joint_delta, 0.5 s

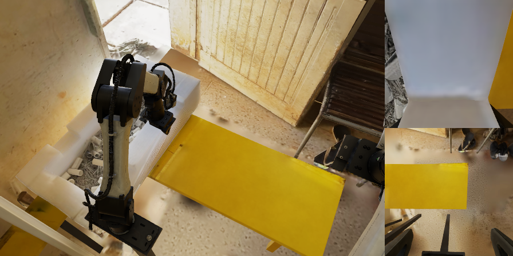R joints -12 77 97 -83 -7 -10, 279 -249 471, 45 2 -89, 1 -100 -2, 94. L joints 18 127 74 -36 1 19, 361 322 102, 2 -1 -100, -2 -100 1, 68. Camera -98 -62 982, 49 26 -83, 47 -88 0

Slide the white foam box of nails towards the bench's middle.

L423418424545537540459
